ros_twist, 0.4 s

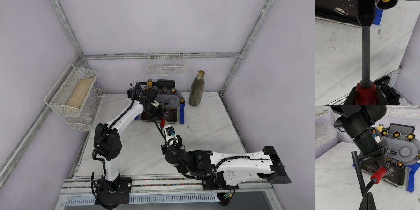R 183 13 294, 92 33 -23, 35 -94 3, 0. L 335 12 199, 4 -58 -81, 13 -80 58, 24. Camera -118 58 881, 64 -1 -77, -2 -100 0

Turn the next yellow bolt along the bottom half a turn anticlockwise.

right_twist: {linear: {x: 0.000, y: -0.001, z: -0.001}, angular: {x: 0.01, y: -0.01, z: 0.00}}
right_gripper: {position: 0.000}
left_twist: {linear: {x: 0.017, y: 0.004, z: -0.016}, angular: {x: 0.06, y: 0.05, z: 0.09}}
left_gripper: {position: 0.000}
